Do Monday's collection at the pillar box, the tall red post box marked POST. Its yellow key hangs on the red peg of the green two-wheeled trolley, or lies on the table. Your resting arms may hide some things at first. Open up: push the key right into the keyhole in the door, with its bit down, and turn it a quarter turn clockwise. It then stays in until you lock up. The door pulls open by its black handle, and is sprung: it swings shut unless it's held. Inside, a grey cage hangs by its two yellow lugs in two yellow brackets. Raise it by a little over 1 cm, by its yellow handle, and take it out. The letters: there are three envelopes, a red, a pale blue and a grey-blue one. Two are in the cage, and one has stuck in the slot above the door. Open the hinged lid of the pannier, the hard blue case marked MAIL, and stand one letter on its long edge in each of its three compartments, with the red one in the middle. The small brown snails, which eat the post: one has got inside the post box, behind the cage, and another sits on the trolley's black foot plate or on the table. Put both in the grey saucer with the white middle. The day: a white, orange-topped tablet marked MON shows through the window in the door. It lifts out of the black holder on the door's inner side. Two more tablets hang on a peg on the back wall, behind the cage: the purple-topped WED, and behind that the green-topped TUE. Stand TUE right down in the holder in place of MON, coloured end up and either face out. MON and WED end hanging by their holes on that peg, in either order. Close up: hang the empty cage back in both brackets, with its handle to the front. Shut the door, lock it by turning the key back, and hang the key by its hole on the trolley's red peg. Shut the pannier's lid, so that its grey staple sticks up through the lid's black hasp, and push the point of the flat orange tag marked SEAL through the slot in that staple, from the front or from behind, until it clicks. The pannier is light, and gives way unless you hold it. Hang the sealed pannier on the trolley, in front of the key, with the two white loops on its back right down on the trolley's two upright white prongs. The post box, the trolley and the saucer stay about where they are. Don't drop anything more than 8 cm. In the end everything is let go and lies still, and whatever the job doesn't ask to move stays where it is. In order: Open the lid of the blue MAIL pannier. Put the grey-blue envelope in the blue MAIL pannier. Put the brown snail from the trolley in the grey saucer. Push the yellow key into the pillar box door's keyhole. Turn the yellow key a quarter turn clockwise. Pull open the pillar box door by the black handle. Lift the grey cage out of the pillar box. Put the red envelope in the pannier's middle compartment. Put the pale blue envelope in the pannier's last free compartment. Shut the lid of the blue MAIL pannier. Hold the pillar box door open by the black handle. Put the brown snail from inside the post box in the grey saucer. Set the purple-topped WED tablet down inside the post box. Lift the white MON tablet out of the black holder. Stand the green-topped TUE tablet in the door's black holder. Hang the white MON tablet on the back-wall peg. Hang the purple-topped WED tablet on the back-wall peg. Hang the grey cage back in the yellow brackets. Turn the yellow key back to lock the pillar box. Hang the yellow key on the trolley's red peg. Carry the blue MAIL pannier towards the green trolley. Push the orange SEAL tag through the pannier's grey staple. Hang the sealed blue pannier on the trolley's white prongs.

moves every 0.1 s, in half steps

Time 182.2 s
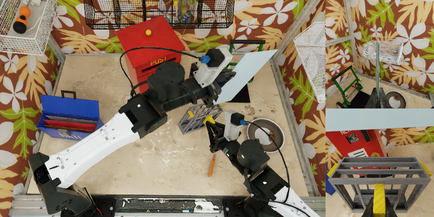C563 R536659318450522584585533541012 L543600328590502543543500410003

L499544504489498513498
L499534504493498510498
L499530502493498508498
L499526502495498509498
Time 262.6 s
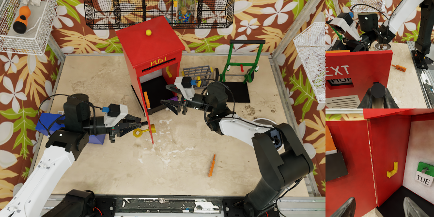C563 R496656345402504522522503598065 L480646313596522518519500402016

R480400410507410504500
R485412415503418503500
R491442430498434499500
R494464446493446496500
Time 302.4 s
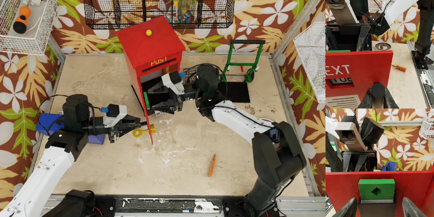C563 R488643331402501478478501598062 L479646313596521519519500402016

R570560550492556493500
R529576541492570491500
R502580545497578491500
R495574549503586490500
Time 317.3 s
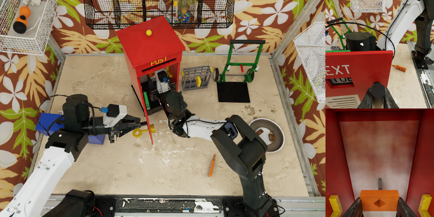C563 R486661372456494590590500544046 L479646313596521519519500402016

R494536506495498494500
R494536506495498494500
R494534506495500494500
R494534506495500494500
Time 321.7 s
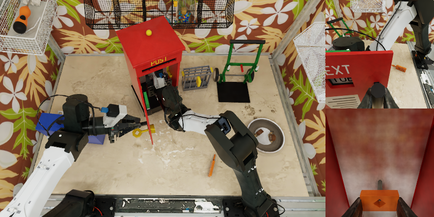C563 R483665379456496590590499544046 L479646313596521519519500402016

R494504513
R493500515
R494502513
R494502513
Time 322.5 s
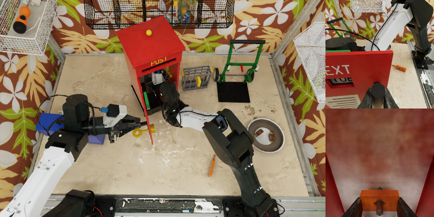C563 R480665383456496590590499544046 L479646313596521519519500402016

R494502513
R493502515
R493502515
R494502513
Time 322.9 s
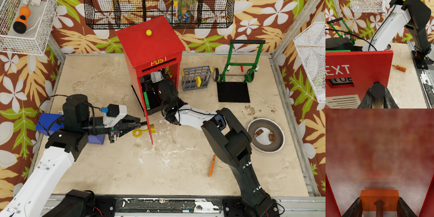C563 R479665386456496590590499544046 L479646313596521519519500402016

R496502507
R497502503
hold
hold
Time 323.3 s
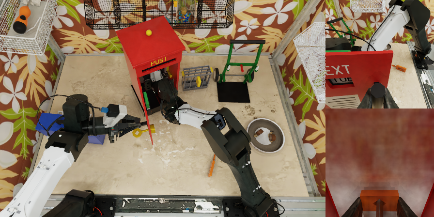C563 R479665386456497590590499544046 L479646313596521519519500402016

R500502500500502500515
R500502500500500500515
R500502500500500500510
hold
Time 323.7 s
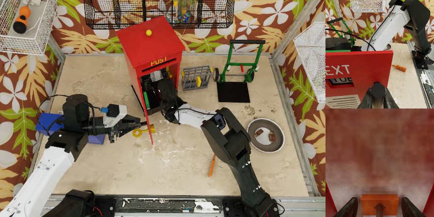C563 R479665387456496590590499544060 L479646313596521519519500402016

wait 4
R510508474498500499500
R520514445496500499500
R532518420492500498500
R539490410
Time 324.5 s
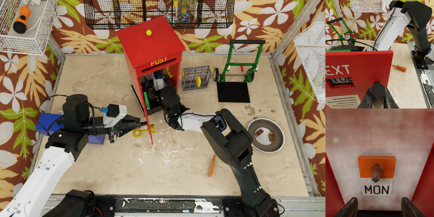C563 R483677380456507590590496544060 L479646313596521519519500402016

R544456394504502508500
R553448387506502513500
R563468382503504511500
R568484385501504511500
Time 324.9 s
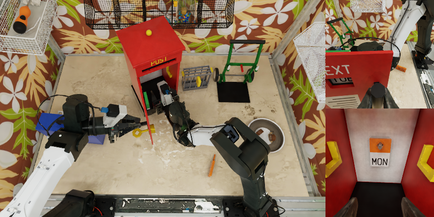C563 R492678362455510589589496545060 L479646313596521519519500402016

R579520416492504504500
R591548445483504501500
R586554469481504500500
R578554479481502500500
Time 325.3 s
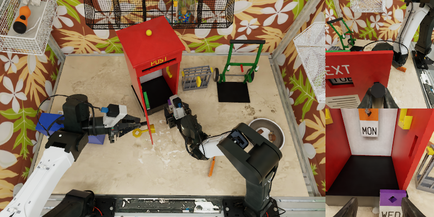C563 R505691353458522588590496544060 L479646313596521519519500402016

R555534480487500502500
R539522477491498503500
R521502481496498505500
R511490487500498506500
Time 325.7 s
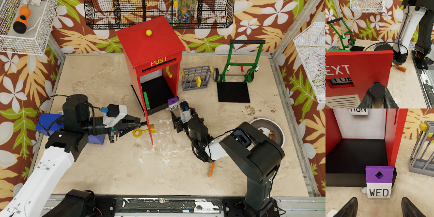C563 R512697350459530586590496544060 L479646313596521519519500402016

R502480492501500509500
R502478492504500508500
R504480493502502507500
R504480493502500507500
R504480493502500507500
R504480493502500507500
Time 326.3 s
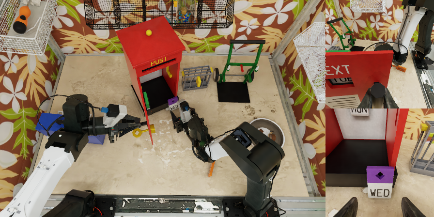C563 R511697350458529586590497544060 L479646313596521519519500402016

R504480493502502507500
R506480494503502505500
R506480494503502505500
R504480493503502505500
R504480493503500505500
R504480493503500505500
R504480493503500505500
R504480493503502505500
R506480494503502505500
R506480494503502505500
R504480493503500505500
R504480493503500505500
R504480493503500505500
R506480494503502505500
R506480494503502505500
R504482495503502505500
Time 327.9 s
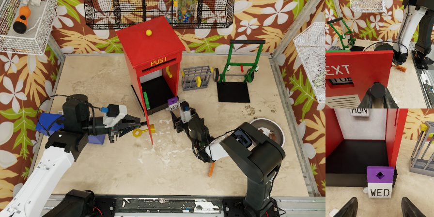C563 R511697350458529586590498544060 L479646313596521519519500402016

R504484495503502505500
R504484495503500505500
R504484495503500505500
R497488510501502504500
R490490524499502502500
R484494537497502501500
R484502537494502498500
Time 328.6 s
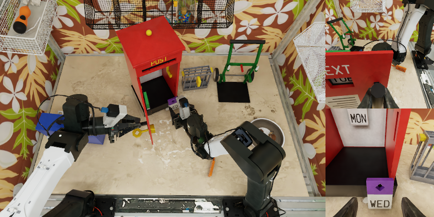C563 R509693354458526587590498544060 L479646313596521519519500402016

R489522528489502494500
R496530511487502494500
R497528510489502494500
R497526510490502497500
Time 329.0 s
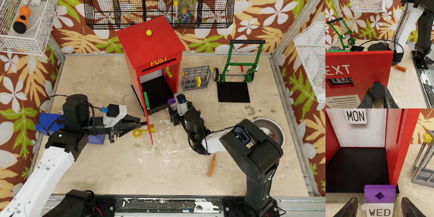C563 R508695357459529586590498543060 L479646313596521519519500402016

R495522515492502498500
R495520517492502498500
R495518515492502498500
R496516511492500498500
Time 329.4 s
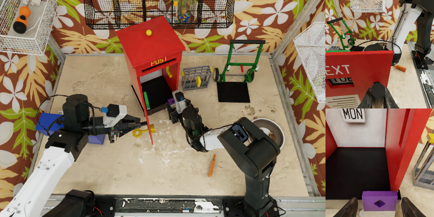C563 R507695360460530586590498543060 L479646313596521519519500402016

R498516506492500498500
R501516503492500498500
R500516500494502498500
R500514500
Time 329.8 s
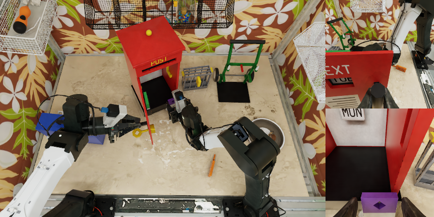C563 R507696360460532586590498543060 L479646313596521519519500402016

R500512500
R500512500
R500510500
R500510500
R498508499
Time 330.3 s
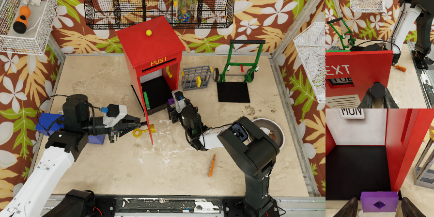C563 R507697360460532586590498543060 L479646313596521519519500402016

R498508499
R498506499
R500508500
R500506500
R500506500
R498506499
R498506499
R500506500
R500506500
R500506500
R500506500
R500506500
R500506500
R498504499
R500504500
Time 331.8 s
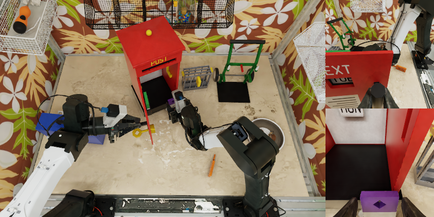C563 R507697360460533585590498543060 L479646313596521519519500402016

R500502500
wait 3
R500500500500500500495
R500500500500500500495
R500500500500500500492
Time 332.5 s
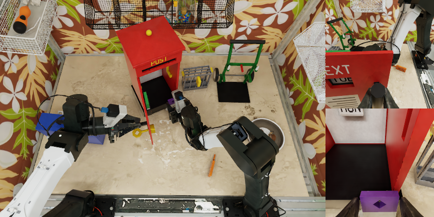C563 R507698360460533585590498543054 L479646313596521519519500402016

R500500500500500500492
R500500500500500500492
R500500500500500500492
R500500500500500500492
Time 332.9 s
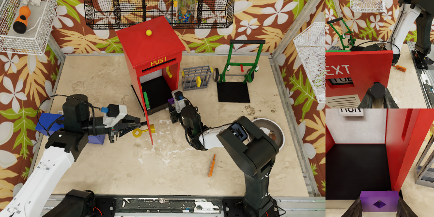C563 R507698360460533585590498543046 L479646313596521519519500402016

R500500500500500500492
R500500500500500500495
R500500500500500500495
R500500500500500500506
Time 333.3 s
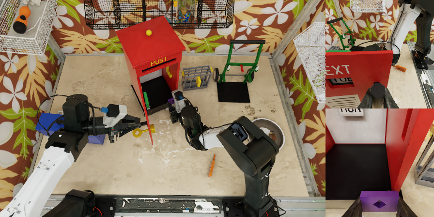C563 R507698360460533585590498543046 L479646313596521519519500402016

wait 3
R505460483
R511422466
R503394463508500502500
R491374468518500510500
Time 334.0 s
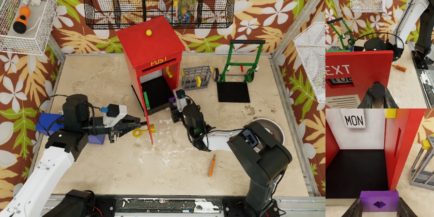C563 R507687358460532586590499543046 L479646313596521519519500402016

R467396479527498513500
R456426488532500512500
R447430502537502516500
R441420515544502520500
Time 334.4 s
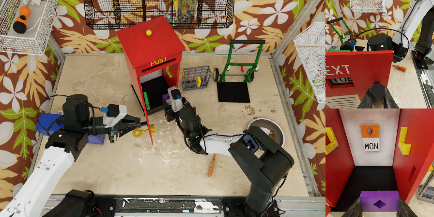C563 R499679356456519588589499545046 L479646313596521519519500402016

R442416530542502520500
R448414538540504519500
R458424545531504514500
R468440542524504510500
